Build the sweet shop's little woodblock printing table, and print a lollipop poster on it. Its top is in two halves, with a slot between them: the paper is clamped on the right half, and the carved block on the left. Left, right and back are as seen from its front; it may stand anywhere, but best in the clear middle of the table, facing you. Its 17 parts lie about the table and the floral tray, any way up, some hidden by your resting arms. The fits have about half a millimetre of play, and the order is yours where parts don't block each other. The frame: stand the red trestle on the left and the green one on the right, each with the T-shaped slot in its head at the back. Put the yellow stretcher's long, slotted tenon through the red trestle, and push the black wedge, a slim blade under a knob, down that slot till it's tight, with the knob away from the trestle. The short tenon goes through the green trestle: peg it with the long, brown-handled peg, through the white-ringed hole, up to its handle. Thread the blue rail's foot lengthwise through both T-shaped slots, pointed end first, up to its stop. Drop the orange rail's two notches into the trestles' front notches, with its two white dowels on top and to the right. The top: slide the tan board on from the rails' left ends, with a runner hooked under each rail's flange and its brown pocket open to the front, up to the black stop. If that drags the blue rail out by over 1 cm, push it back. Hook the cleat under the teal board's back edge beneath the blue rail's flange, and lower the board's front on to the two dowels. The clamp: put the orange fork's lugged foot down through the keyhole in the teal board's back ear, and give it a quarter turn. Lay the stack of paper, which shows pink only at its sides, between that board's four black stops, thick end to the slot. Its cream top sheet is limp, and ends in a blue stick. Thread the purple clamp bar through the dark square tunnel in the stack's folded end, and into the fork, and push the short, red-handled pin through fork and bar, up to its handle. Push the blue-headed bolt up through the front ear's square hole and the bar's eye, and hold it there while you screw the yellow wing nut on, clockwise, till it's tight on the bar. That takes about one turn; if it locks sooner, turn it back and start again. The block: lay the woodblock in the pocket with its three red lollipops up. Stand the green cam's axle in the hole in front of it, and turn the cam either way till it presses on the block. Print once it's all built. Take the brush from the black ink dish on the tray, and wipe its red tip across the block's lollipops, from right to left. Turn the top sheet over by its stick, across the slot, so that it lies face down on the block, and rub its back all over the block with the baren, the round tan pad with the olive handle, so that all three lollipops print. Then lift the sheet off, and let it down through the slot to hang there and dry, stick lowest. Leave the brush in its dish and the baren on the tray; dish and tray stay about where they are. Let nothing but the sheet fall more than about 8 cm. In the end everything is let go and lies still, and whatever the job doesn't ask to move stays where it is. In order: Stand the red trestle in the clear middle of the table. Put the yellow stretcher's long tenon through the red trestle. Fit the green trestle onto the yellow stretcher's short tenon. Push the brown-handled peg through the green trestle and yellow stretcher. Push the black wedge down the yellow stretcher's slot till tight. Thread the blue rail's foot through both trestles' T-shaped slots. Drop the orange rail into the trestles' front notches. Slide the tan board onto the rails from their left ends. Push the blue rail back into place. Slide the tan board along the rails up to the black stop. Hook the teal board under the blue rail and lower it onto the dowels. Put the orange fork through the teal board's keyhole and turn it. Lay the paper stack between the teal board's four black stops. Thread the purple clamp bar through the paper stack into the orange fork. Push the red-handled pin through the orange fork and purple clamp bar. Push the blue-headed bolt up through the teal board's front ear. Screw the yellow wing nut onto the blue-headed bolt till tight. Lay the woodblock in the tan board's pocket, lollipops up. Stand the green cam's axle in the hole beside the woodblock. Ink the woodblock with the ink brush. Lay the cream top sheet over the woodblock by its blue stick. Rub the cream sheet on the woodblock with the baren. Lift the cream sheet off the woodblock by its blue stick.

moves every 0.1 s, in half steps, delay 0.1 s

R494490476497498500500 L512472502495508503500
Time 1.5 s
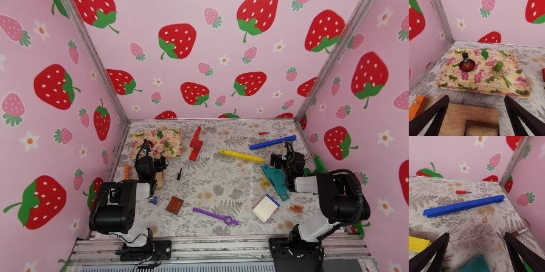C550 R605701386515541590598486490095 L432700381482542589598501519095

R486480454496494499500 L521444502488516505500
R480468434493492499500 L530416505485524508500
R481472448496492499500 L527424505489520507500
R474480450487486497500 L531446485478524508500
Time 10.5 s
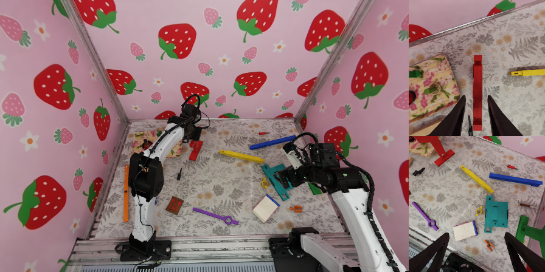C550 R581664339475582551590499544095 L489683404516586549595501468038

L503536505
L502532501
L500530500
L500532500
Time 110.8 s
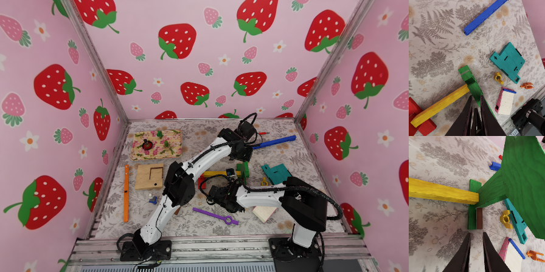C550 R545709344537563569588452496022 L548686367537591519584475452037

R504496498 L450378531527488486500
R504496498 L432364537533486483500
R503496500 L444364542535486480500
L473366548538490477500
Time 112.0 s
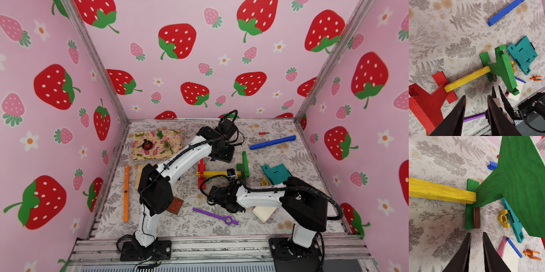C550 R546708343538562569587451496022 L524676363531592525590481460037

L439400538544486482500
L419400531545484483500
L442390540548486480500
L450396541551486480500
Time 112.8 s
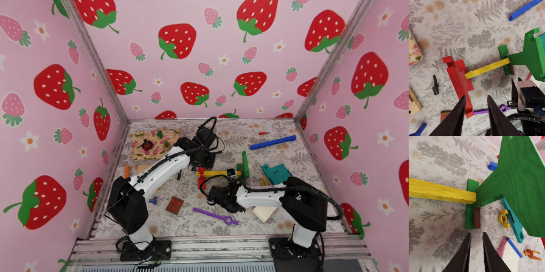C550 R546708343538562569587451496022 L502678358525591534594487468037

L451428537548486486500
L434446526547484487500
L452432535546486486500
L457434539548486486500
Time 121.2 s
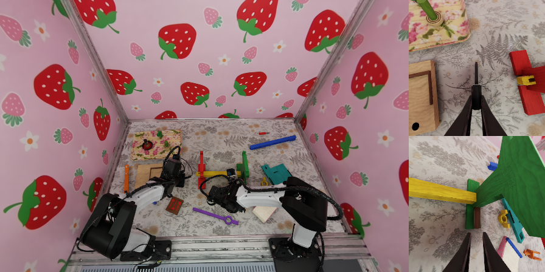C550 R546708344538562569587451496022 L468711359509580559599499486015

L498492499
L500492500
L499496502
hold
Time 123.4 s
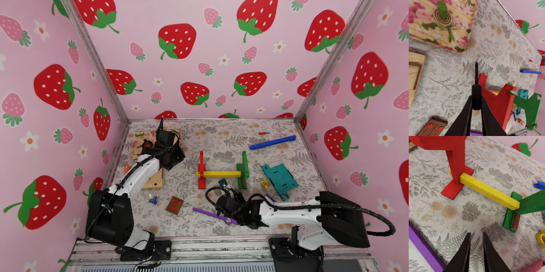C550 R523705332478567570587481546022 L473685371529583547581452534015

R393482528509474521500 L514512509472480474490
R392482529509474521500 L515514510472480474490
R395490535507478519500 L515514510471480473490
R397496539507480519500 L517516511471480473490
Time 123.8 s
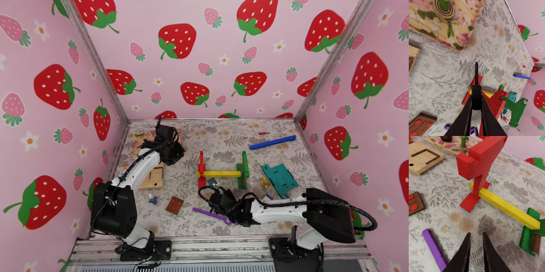C550 R509704335465563570582484555022 L474685374534584543572448546015

R401502540507482516500 L515516510471480473490
R430502527504486514500 L517520511466478472490
R456498515504490511500 L518524513462474468490
R477496509501494508500 L520528514459472468490
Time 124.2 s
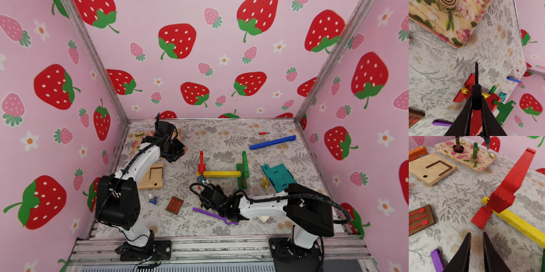C550 R499704339459559569580486559022 L475686378539584538559446560015

R482498509501496508500 L519532511456470465490
R484502507499496507500 L519532508455470467490
R485502508499496507500 L520532507453470466490
R489504507 L520534504453470466490
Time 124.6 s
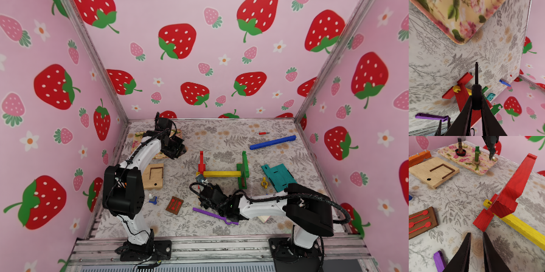C550 R498704340457558569579488560022 L476689382546584530542450576015

R492502504 L521534500452472467490
R494500500 L521534494449472467490
L522532492449472467490
L526526478452476470490
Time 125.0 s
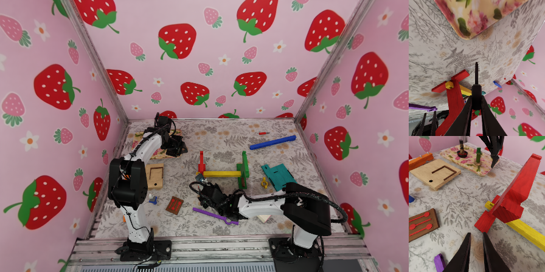C550 R497704340455558568579489561022 L478692384553582522524460588015

L531522463454480471490
L536514452458486472490
L539512444462490473490
L538514436464494475490
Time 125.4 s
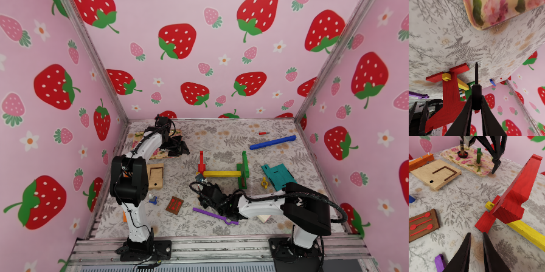C550 R497704340455558568579489561022 L480692382560578516513470595015

L538508433465494473490
L538494436471494473490
L542482438474494472490
L543480440475496474490
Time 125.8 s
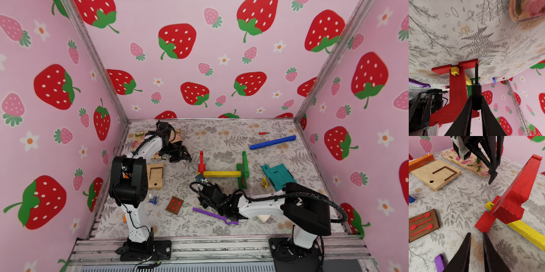C550 R497704340455558568579490561022 L483695374566574509506482598015

L543482442475496474490
L534490453477498478490
L532490456478498479490
L530490458480498480490
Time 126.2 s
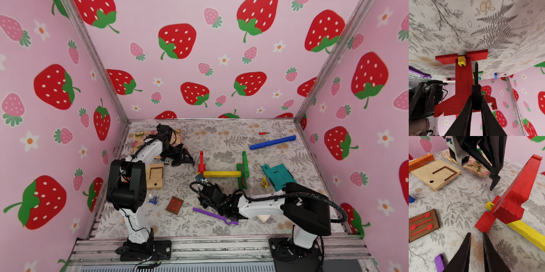C550 R497704340455558568579490561022 L486693369572570506503488599015

L530490455480498480490
L528490458481500482490
L524496465484500484490
L521504468485500487490
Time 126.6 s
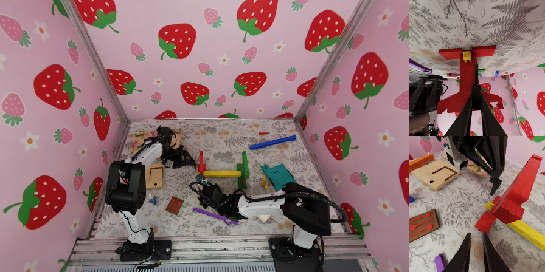C550 R497704340455558568579490561022 L488693366575566504501492600015

L522510471486500488490
L522510471486500488490
L520506473488502487490
L518500476489502488490
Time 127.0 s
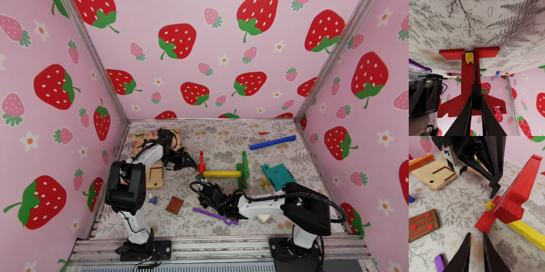C550 R497704340455558568579490561022 L489695365576565504500494600015

L517496477489502491490
L515496479489502491490
L515498476489502491490
L515498476489502491490
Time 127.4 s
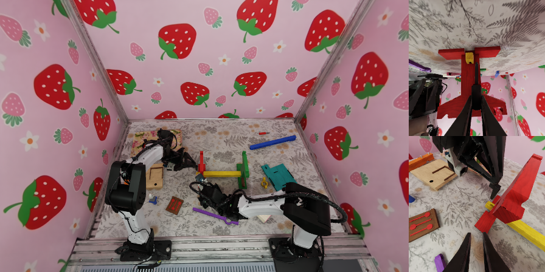C550 R497704340455558568579489561022 L489695365577564504500494600015

L512498479490502494490
L509494486494502495490
L504496493
L500498494
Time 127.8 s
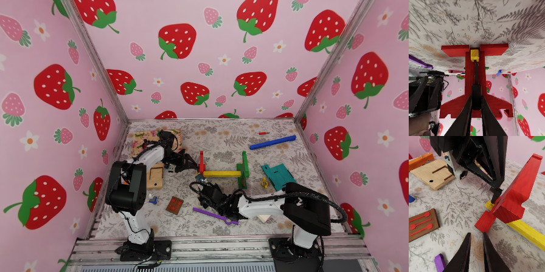C550 R497704340455558568579489561022 L491695363579562501501497600015

hold
hold
hold
hold
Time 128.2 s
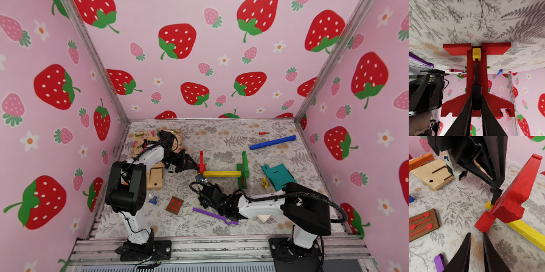C550 R497704340455558568579489561022 L491695362579561500501498600015

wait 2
L500502503499498502490
L500504503499496502490
L500506503497494500490
L500510503496492502490
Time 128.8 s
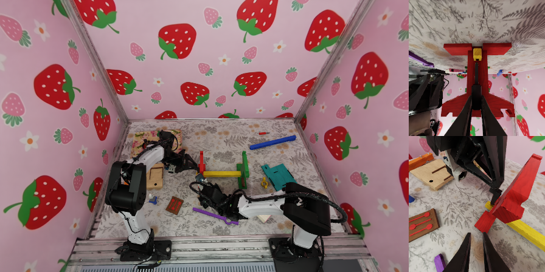C550 R497704340455558568579489561022 L491695362579561500500500600015

L502512504497494500490
L502514507
L502514507
L502518507
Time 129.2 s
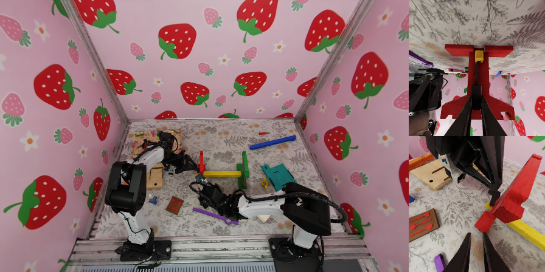C550 R497704340455558568579489561022 L491696362579561501498501600015

L502520504
L502522504
L502520504
L499520504
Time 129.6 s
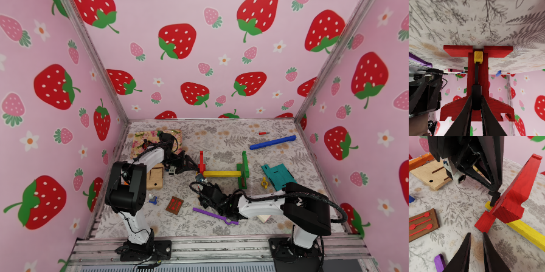C550 R497704340455558568579489561022 L491696362580560501498500600015

L499520504
L499520504
L499520504
L499520504
L499520502
L499520502
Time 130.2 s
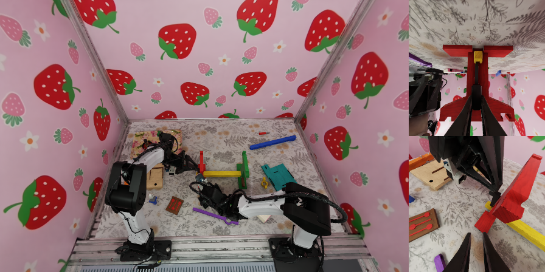C550 R497704340455558568579489561022 L492696362580560502498500600015

L497520500
L497516500
L498504499
hold
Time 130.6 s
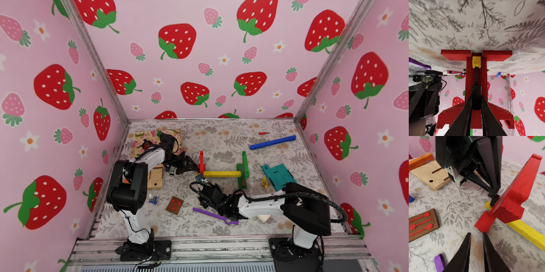C550 R497704340455558568579489561022 L492699363579561502498500600015

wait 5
L498506499500496503490
L501512498499494504490
L501520498499492504490
L501522498500492503490
L497522497499494504490
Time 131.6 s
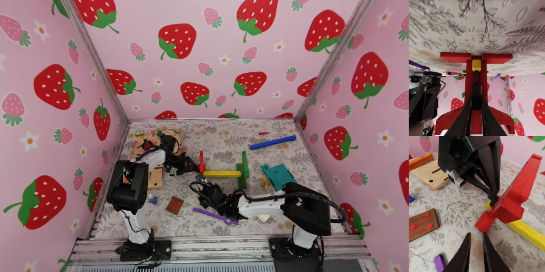C550 R497704340455558568579489561022 L492701363579562503495501600015

L497522495498494506490
L497518495498496506490
L495522493496496507490
L492528491495496509490
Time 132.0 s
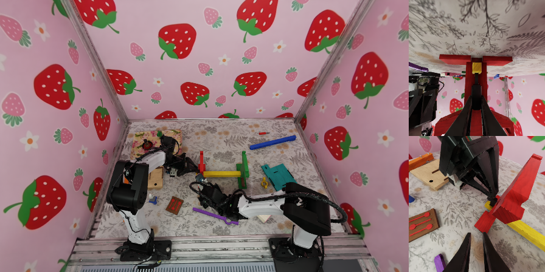C550 R497704340455558568579489561022 L492702362579562504494501600015

L492532491494496510490
L491536489493496512490
L488542487491496514490
L488544487491496514490
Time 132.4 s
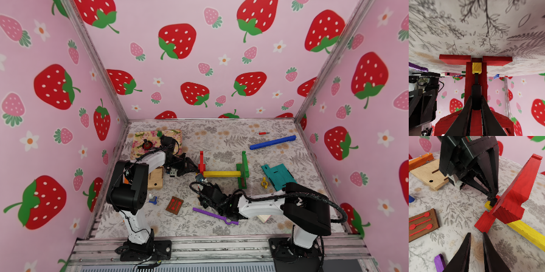C550 R497704340455558568579489561022 L492702362579562504494501600015

L488544487491496514490
L488544487491496514490
L488544487491496514490
L488542487491496514490
L488542487491496514490
L488542487491496514490
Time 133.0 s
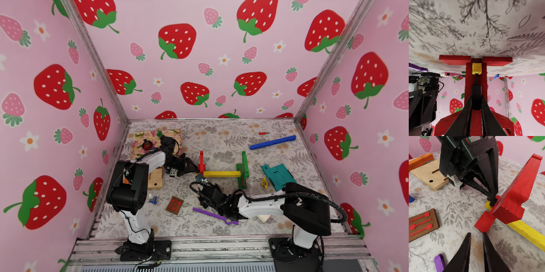C550 R497704340455558568579489561022 L492702362579561505494500600015

L488542487491496514490
L488540487491496514490
L488540487490496515490
L488540487490496515490
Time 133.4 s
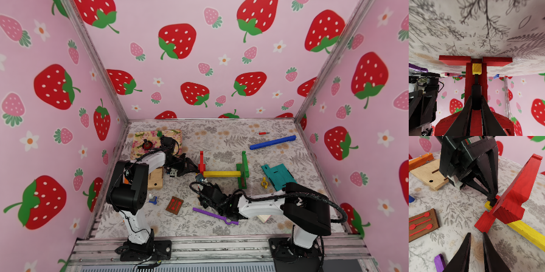C550 R497704340455558568579489561022 L492702362579562505494500600015

L488540487490496515490
L486540488491496514490
L488540487490496515490
L488540487491496514490
L488540487490496515490
L488540487490496515490
L488540487490496515490
L500500500500500500490
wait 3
L503506500500500506490
L504508501499500510490
L506514500500500513490
L506518500498500514490
L502522501499498510490
L499524502499498504490
L497526500
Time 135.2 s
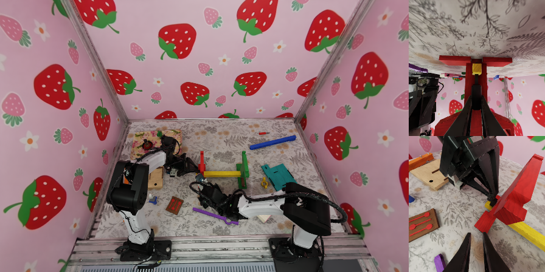C550 R497704340455558568579489561022 L492702362578563505494501600015

L497528500500498500490
L500528500500500506490
L504528501499500510490
L502530501499500510490
L499530502499500507490
